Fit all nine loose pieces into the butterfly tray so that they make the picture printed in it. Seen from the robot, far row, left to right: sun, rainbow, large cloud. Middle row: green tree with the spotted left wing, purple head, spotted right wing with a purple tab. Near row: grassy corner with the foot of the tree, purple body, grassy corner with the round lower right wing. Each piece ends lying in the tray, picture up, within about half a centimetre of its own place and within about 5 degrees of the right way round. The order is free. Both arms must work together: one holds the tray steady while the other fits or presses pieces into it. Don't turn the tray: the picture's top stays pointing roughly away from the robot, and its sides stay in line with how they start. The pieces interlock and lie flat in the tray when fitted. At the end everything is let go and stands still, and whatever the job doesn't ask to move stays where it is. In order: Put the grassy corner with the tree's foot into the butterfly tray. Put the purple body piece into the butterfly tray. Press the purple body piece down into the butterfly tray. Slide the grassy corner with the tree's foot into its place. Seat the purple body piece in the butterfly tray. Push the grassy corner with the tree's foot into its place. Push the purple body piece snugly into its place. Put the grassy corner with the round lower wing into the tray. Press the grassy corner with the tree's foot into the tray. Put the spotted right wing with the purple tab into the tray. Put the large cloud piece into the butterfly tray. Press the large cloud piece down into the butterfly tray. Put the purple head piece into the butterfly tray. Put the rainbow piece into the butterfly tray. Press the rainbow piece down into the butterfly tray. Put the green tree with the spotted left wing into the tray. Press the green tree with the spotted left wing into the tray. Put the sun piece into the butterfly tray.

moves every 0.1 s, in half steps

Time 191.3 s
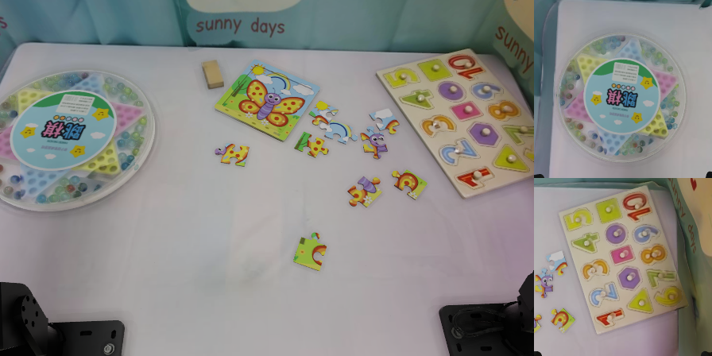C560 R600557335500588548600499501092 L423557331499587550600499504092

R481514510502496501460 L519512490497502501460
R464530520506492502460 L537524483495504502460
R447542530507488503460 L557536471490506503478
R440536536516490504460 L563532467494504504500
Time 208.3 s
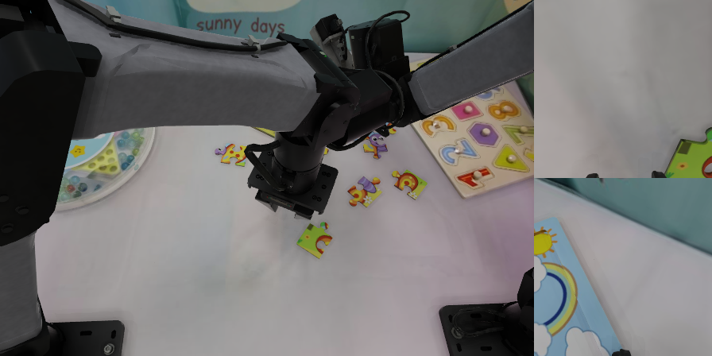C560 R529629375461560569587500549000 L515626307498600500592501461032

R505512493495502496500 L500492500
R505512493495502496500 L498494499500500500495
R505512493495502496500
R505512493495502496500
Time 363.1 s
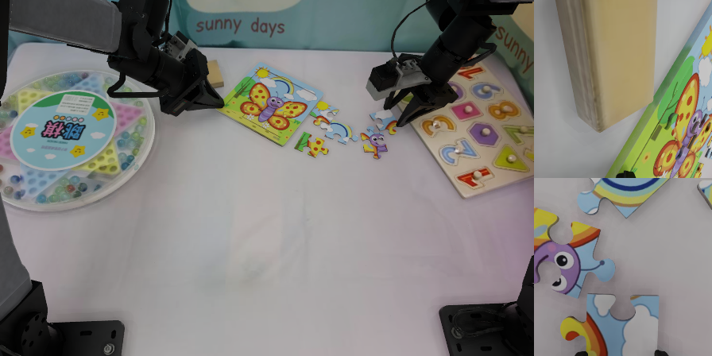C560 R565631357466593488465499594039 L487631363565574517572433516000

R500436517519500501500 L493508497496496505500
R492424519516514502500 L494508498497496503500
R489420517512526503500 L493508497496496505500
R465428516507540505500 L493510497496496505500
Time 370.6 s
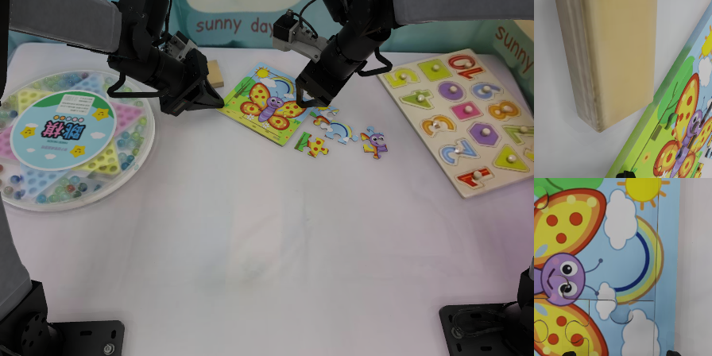C560 R524627367468592523554498584043 L487631363565574517572433516000

R474460522509500506460 L493508497496496505500
R493482508502502501466 L494508498496496505500
R498490506500502500486 L493510497496496505500
R498490506 L493508497496496505500
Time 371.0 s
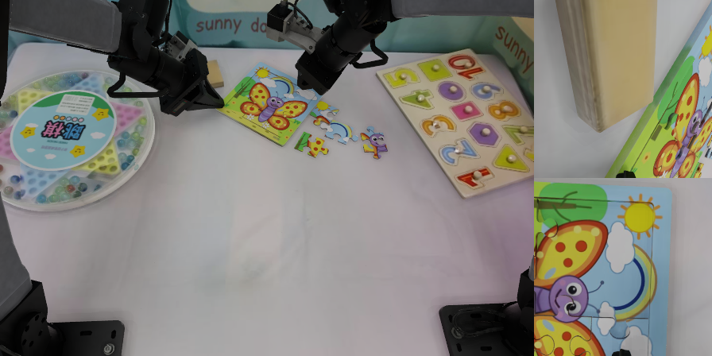C560 R522625369466591524553497585000 L487631363565574517572433516000

R498488506 L493508497496496505500
R498488506 L493508497496496505500
R498490504 L493508497496496505500
R500508500496502498500 L493508497496496505500
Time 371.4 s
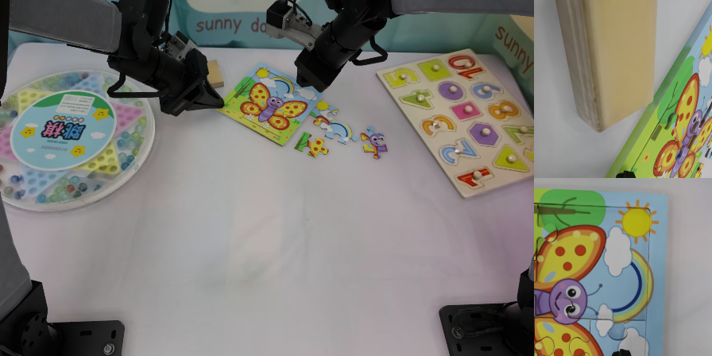C560 R522624369466591525554497584000 L487631363565574517572433516000

R504524495494502498500 L493508497496496505500
R504532495493502497500 L493508497496496505500
R505536493493502495500 L493508497496496505500
R505534493493502495500 L493508497496496505500
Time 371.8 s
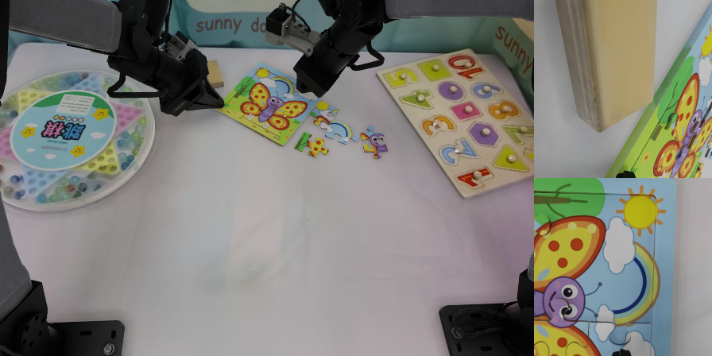C560 R522628369468592522554499584000 L487631363565574517572433516000

R505530493495500496500 L493508497496496505500
R504524495 L493508497496496505500
R504520495497500497500 L494508498496496505500
R504514495 L493508497496496505500
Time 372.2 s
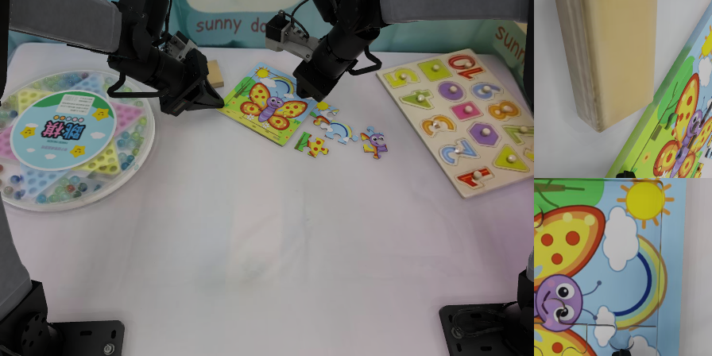C560 R522630368469593520554500584000 L487631363565574517572433516000

R503512497 L493508497496496505500
R500492500502500501500 L493508497496496505500
R498470504507500503500 L493508497496496505500
R498454506511500505500 L493508497496496505500
R496438509512500507500 L493508497496496505500
R506436500511500505500 L493508497496496505500
R515434495507500503500 L493508497496496505500
R519436490506500502500 L493508497496496505500
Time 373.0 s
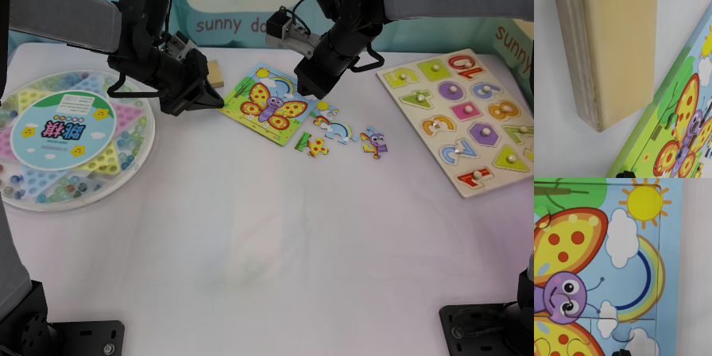C560 R523627368468593520554500584000 L487631363565574517572433516000

R519446490 L493508497496496505500
R520454489 L493508497496496505500
R522458489504500502500 L493508497496496505500
R524460488502500501500 L493510497496496505500
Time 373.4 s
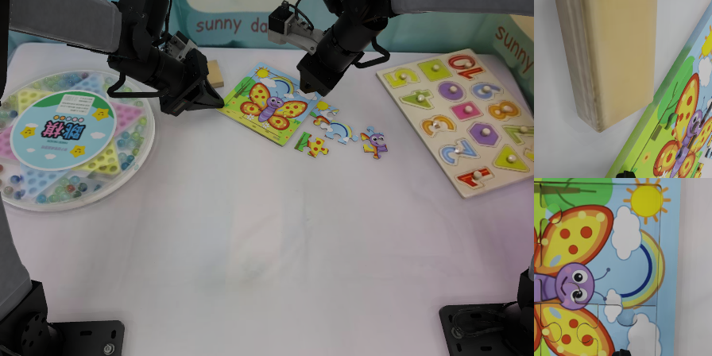C560 R523625366469593520554500584000 L487631363565574517572433516000

R528462485 L494508498496496505500
R528466483500498500500 L493508497496496505500
R526466485 L493510497496496505500
R521468487 L493508497496496505500
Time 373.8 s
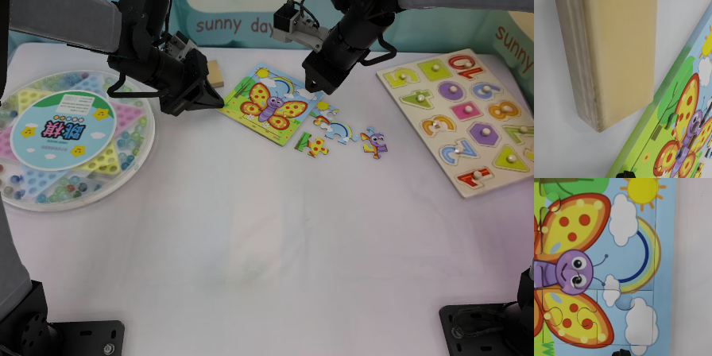C560 R526623366470593519555501583000 L487631363565574517572433516000

R515472489 L493508497496496505500
R513474490 L493508497496496505500
R513474490506496502500 L493508497496496505500
R512474492506496502500 L494508498496496505500
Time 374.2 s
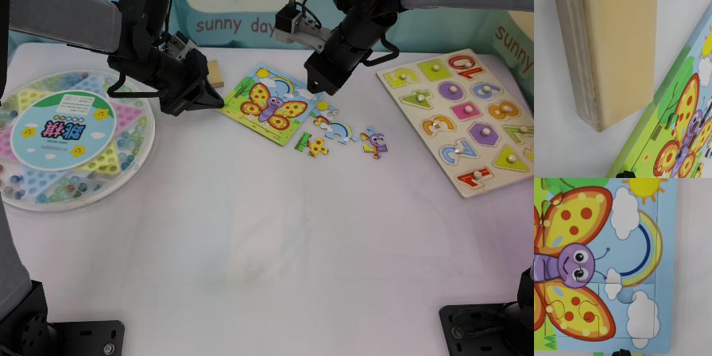C560 R527623364470594518555501583000 L487631363565574517572433516000

R510474496506498502500 L493508497496496505500
R504480500 L493508497496496505500
R501494498 L493508497496496505500
R499504497 L493508497496496505500
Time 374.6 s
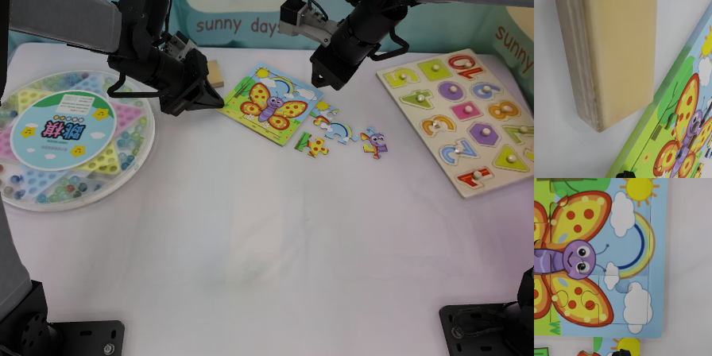C560 R528619364469593521555499584000 L487631363565574517572433516000

R499506497 L493508497496496505500
R498506499 L493508497496496505500
R498504499 L493508497496496505500
L493508497496496505500
L493508497496496505500
L493508497496496505500
L493508497496496505500
L493508497496496505500
L493508497496496505500
L493508497496496505500
R518502488500490500540 L494508498496496505500
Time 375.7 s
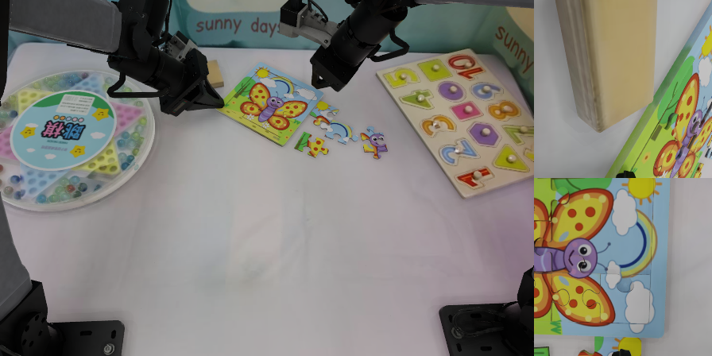C560 R528620364469593520554500584008 L487631363565574517572433516000

R537502474500482500540 L493508497496496505500
R560498460501470498534 L493508497496496505500
R570482460506464500511 L493508497496496505500
R557472467507464503506 L493508497496496505500
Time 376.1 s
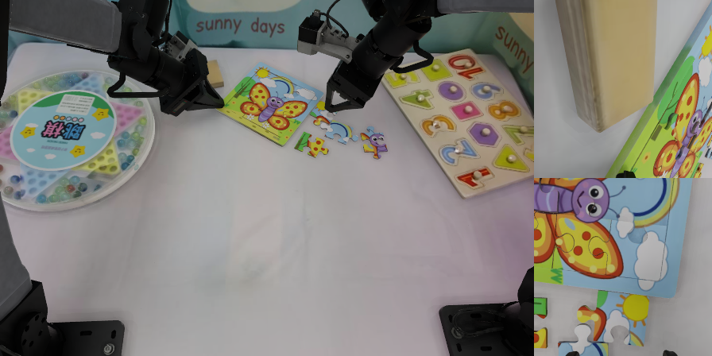C560 R537622358468594515545501589049 L487631363565574517572433516000

R556476458506462502500 L493508497496496505500
R560486449502458501500 L493508497496496505500
R557492445500460500500 L493508497496496505500
R561492445501458498500 L493508497496496505500
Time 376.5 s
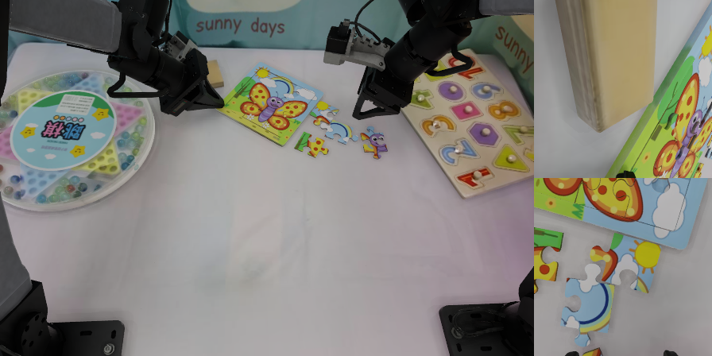C560 R546620353465593511529499596050 L487631363565574517572433516000

R558492444500458500500 L493508497496496505500
R552494446498462499500 L494508498496496505500
R544506451498462499500 L493508497496496505500
R530516458498464499500 L493508497496496505500
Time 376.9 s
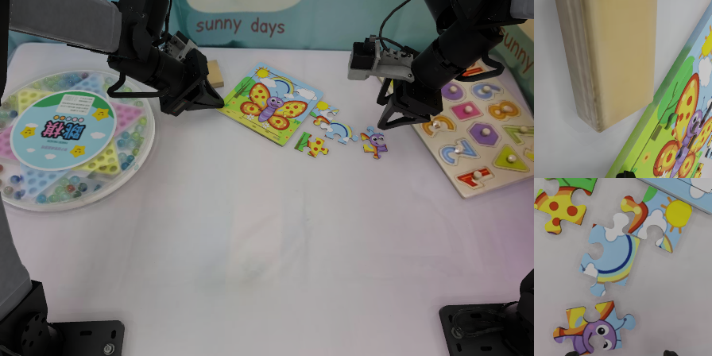C560 R555621348465593507513498599050 L487631363565574517572433516000

R525522460496466500500 L493508497496496505500
R518518466496472500500 L493508497496496505500
R512518475496480500500 L493508497496496505500
R508522475494486500500 L493508497496496505500
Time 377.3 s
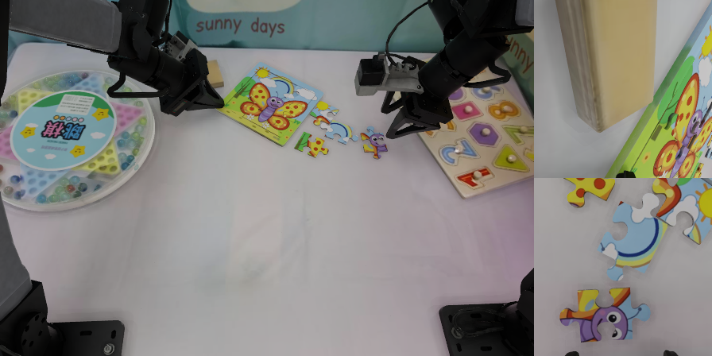C560 R557623345464593504501496600050 L487631363565574517572433516000

R505524478493490501500 L493508497496496505500
R505526483493492501500 L493510497496496505500
R503528488493494501500 L493508497496496505500
R503530493496494500500 L493508497496496505500
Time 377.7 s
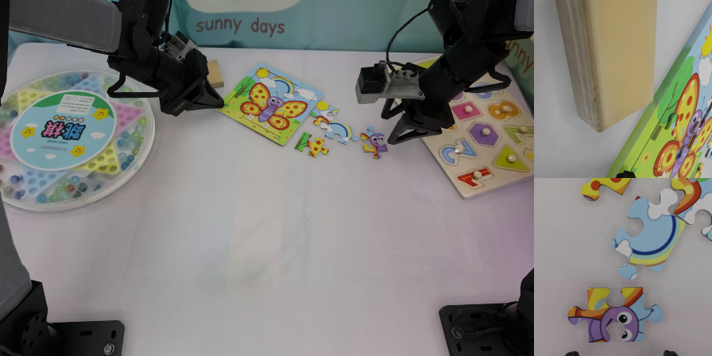C560 R558625344464593502497497600050 L487631363565574517572433516000

R501528492493496501500 L493508497496496505500
R502524490493496501500 L494508498496496505500
R501520492493498501500 L494508498496496505500
R501518492493498501500 L493508497496496505500
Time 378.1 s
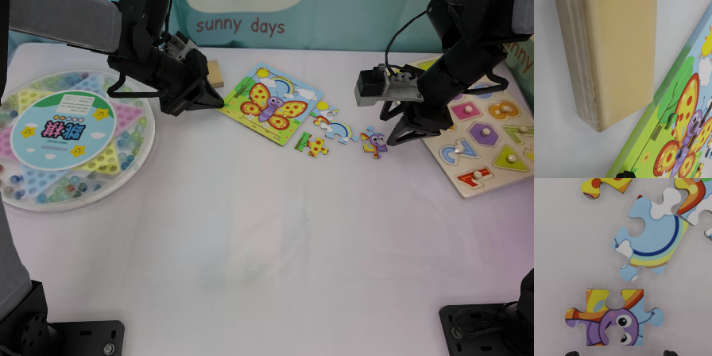C560 R557625344464593502496496600050 L487631363565574517572433516000

R504518491493500501500 L493508497496496505500
R502518490491500501500 L493508497496496505500
R504516491494500500500 L493508497496496505500
R500510494 L493508497496496505500
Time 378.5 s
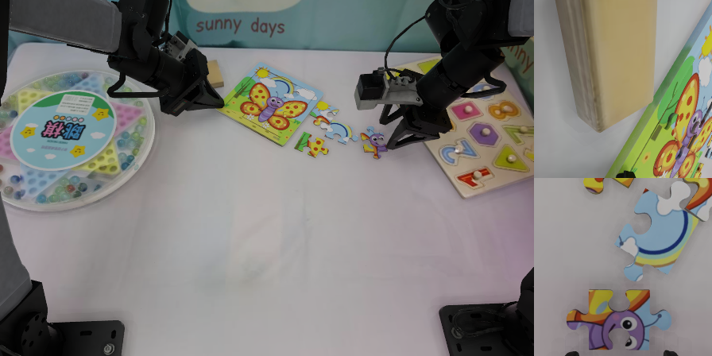C560 R558627343464593500496499600050 L487631363565574517572433516000

R500504496 L493508497496496505500
L493508497496496505500
L493508497496496505500
L493508497496496505500
L493508497496496505500
R500506500 L493508497496496505500
R500512500 L493508497496496505500
R500518500 L493508497496496505500
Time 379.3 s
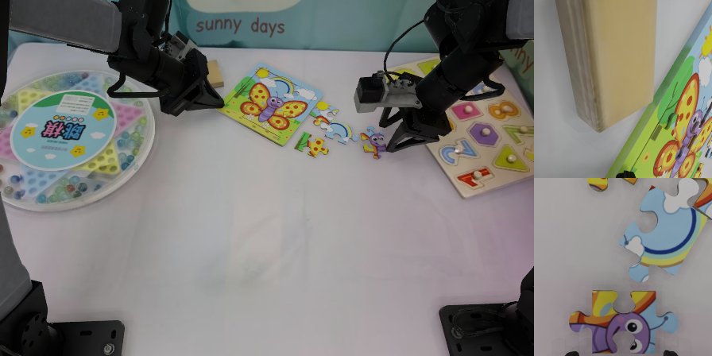C560 R558629342464593499496500600050 L487631363565574517572433516000

R499518502 L493508497496496505500
R500518504 L494508498496496505500
R500510506 L494508498496496505500
R500506506 L493508497496496505500
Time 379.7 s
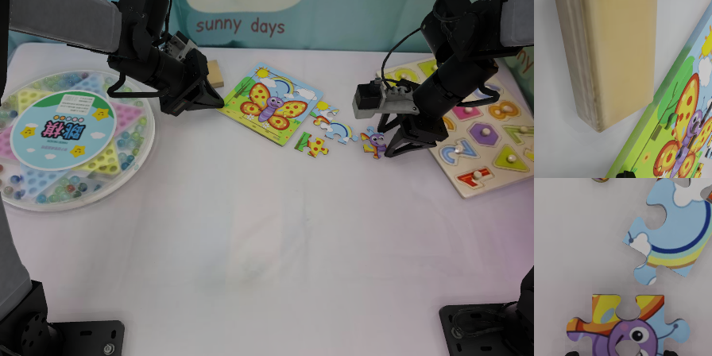C560 R558631342464593498496500600050 L487631363565574517572433516000

R500500506 L493508497496496505500
R500500504 L493508497496496505500
L493508497496496505500
L493510497496496505500
L493508497496496505500
L493508497496496505500
L493508497496496505500
L493508497496496505500
L493508497496496505500
L493510497496496505500
L493508497496496505500
L493508497496496505500
R500500500500500500495 L493508497496496505500
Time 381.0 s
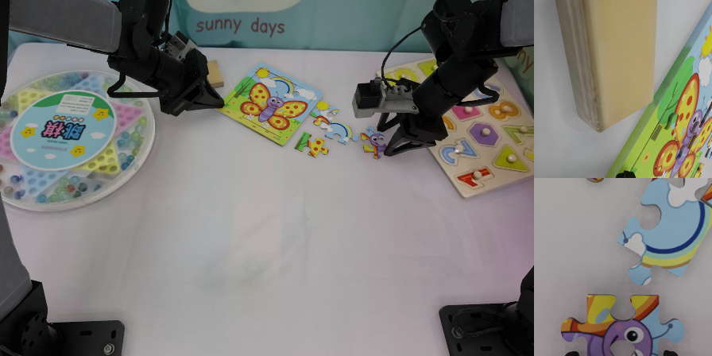C560 R558632343464593499496499600049 L487631363565574517572433516000

R500500500500500500495 L493508497496496505500
R500500500500500500494 L493508497496496505500
R500500500500500500494 L493508497496496505500
R500500500500500500494 L493508497496496505500
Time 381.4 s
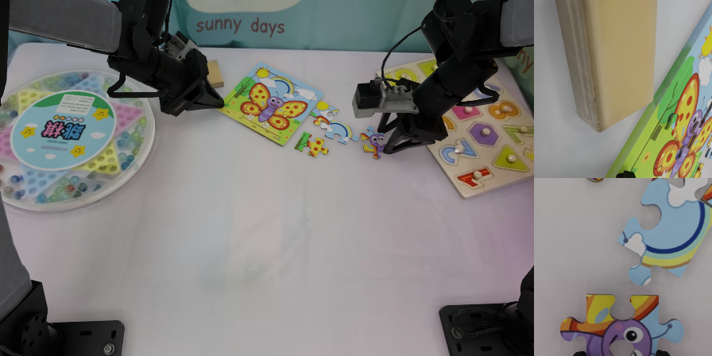C560 R558632343464593499496499600041 L487631363565574517572433516000

R500500500500500500494 L493510497496496505500
R500500500500500500494 L494508498496496505500
R500500500500500500495 L494508498496496505500
R500500500500500500495 L493508497496496505500
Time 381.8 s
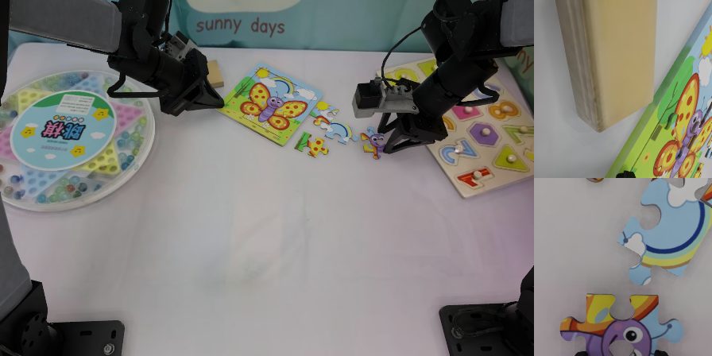C560 R558632343464593499496499600039 L487631363565574517572433516000

R498482506506500500507 L493508497496496505500
R497464512512500503500 L493508497496496505500
R496450516516500502500 L493508497496496505500
R497438518522500505500 L493508497496496505500
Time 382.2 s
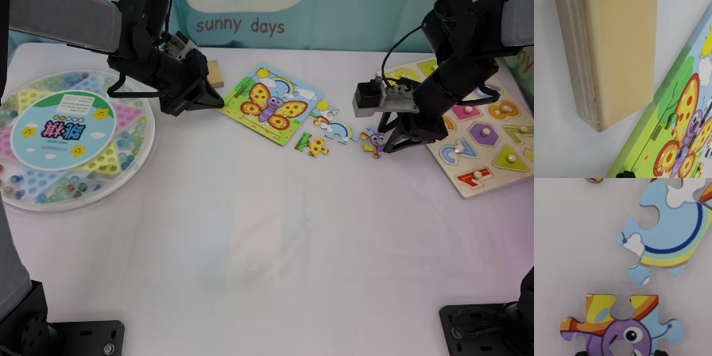C560 R558630343464593501496498600039 L487631363565574517572433516000

R489424521518508503500 L493508497496496505500
R481418520514516503500 L493508497496496505500
R455432527506526502500 L493508497496496505500
R432440535501532503500 L493508497496496505500
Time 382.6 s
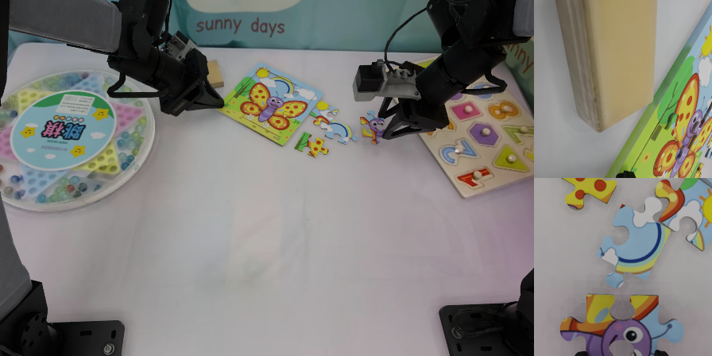C560 R554624346462592507501493600039 L487631363565574517572433516000

R425450536499532502500 L493508497496496505500
R424466538497536501500 L493508497496496505500
R427484541494540498500 L493508497496496505500
R429490542494540498500 L493508497496496505500
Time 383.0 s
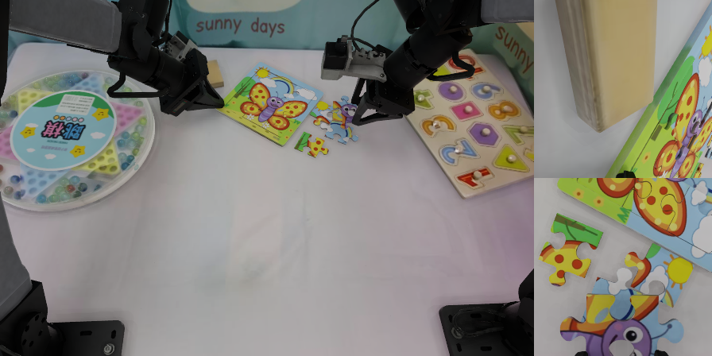C560 R542621350462592508513496599039 L487631363565574517572433516000

R423486546497542497500 L493508497496496505500
R420482554501542498500 L494508498496496505500
R421480556503542499500 L494508498496496505500
R419484556503542499500 L493508497496496505500
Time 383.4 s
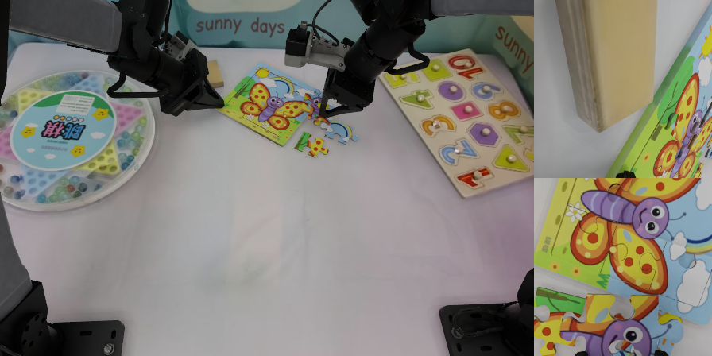C560 R529621354465593510527500596039 L487631363565574517572433516000

R422484554503542499500 L492508499496496505500
R425484551503540499500 L492508499496496505500
R449482540503532499500 L493508497496496505500
R463494528501530498500 L493508497496496505500
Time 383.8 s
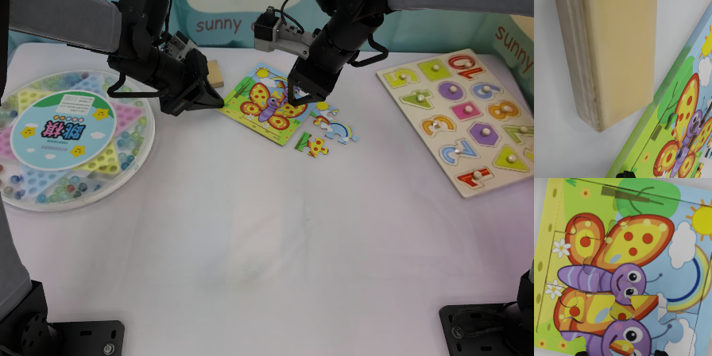C560 R519621360466593514540500592039 L487631363565574517572433516000

R471502523500530496500 L493508497496496505500
R469508522502528496500 L493508497496496505500
R469508518502526496500 L493508497496496505500
R476498516503520497500 L494508498496496505500
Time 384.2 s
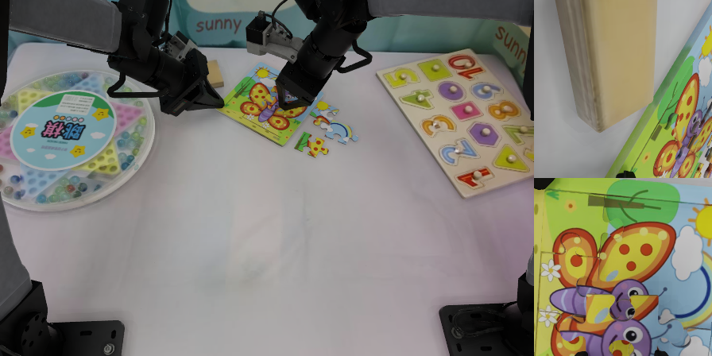C560 R515625360470594514548503588039 L487631363565574517572433516000

R480492522507516499500 L494508498496496505500
R485492522508512501500 L493508497496496505500
R485498520508510501500 L493508497496496505500
R484502519508510501500 L493508497496496505500
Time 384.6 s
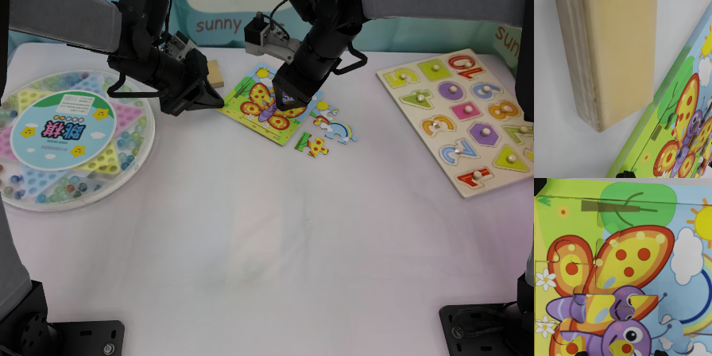C560 R515626361470594514551503586039 L487631363565574517572433516000

R484506517509510499500 L493508497496496505500
R485506515509508499500 L493508497496496505500
R486502514509508499500 L493508497496496505500
R488500513509506499500 L493508497496496505500
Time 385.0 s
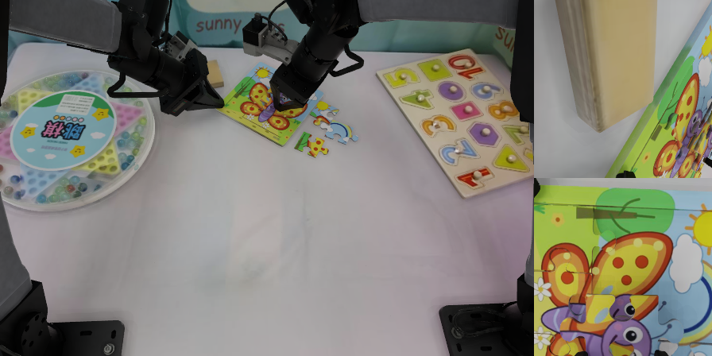C560 R514627362470594515552503585039 L487631363565574517572433516000

R491500511507506499500 L493508497496496505500
R492502510507506499500 L493508497496496505500
R492502510507506499500 L493508497496496505500
R492502510507506499500 L493508497496496505500
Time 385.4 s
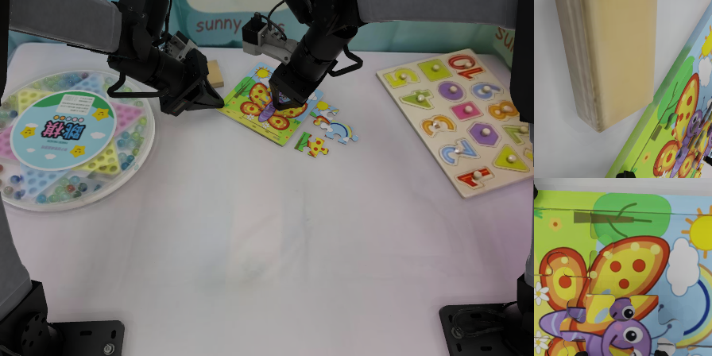C560 R513627362470594517553502585039 L487631363565574517572433516000

R493502508505506498500 L493508497496496505500
R498502506 L493508497496496505500
L493508497496496505500
R501498503 L493508497496496505500
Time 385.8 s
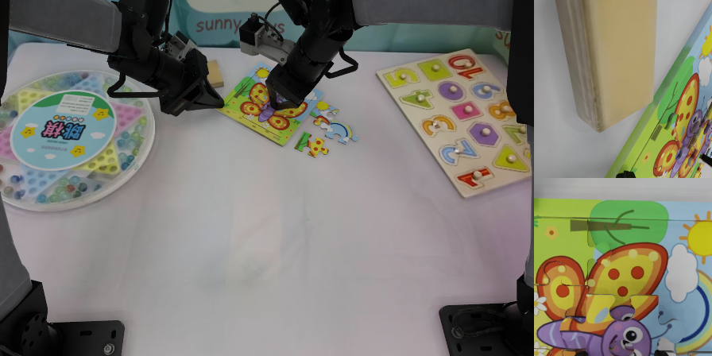C560 R513628363471594519554500584039 L487631363565574517572433516000

L493510497496496505500
L493508497496496505500
L494508498496496505500
L494508498496496505500
R498502499 L493508497496496505500
R496508498 L492508499496496505500
R494512498 L493508497496496505500
R494516498 L493508497496496505500
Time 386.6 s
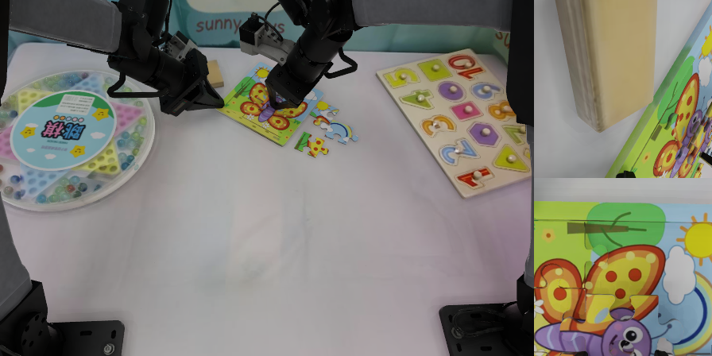C560 R512628363471594520555499584039 L487631363565574517572433516000

R497514497 L493508497496496505500
R499510497 L493508497496496505500
R499506497 L493508497496496505500
R498504499 L493508497496496505500
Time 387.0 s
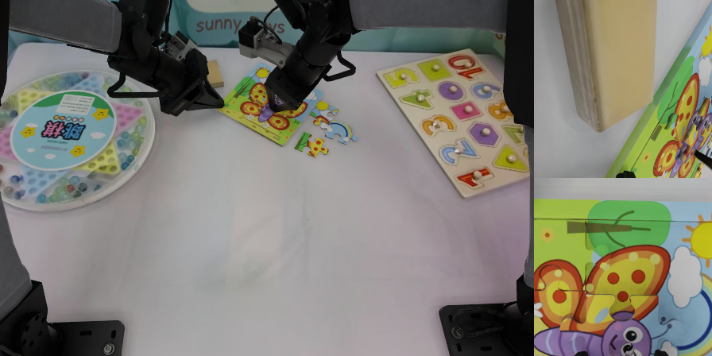C560 R512629363471594519555500584039 L487631363565574517572433516000

R498504499 L493508497496496505500
R499504497 L493508497496496505500
L494508498496496505500
L494508498496496505500
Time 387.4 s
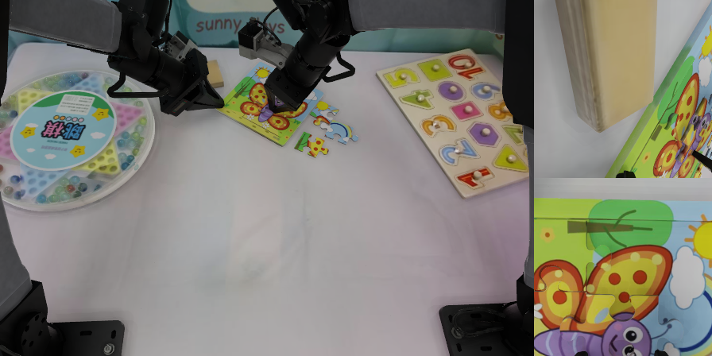C560 R512629363471594519555500584039 L487631363565574517572433516000

L493508497496496505500
L492508499496496505500
L493508497496496505500
L493508497496496505500
L493508497496496505500
R500500500500502500514 L493508497496496505500
R500500500500502500514 L493508497496496505500
R500500500500502500509 L494508498496496505500
